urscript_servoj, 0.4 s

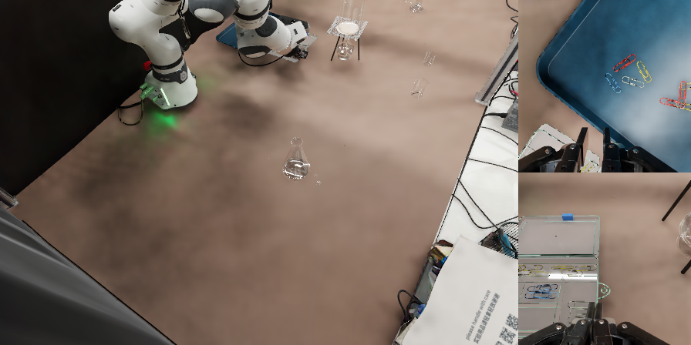R joints -12 49 47 -151 -12 205 -61, 286 -106 23, -1 65 -76, 100 1 0, 3. L joints -89 30 7 -115 -5 144 67, 99 -65 53, 0 1 -100, -58 81 1, 20. Camera 845 -1142 900, -36 44 -82, 83 55 -7
servoj([-0.2125, 0.8557, 0.8276, -2.6431, -0.2107, 3.5781, -1.0716]) # right
rq_move(247) # right
servoj([-1.5489, 0.5310, 0.1295, -2.0104, -0.0942, 2.5164, 1.1655]) # left
rq_move(198) # left

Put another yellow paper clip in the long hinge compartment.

rq_move(255) # right
servoj([-1.7461, 0.5499, 0.1529, -2.0509, -0.1276, 2.5739, 0.4665]) # left
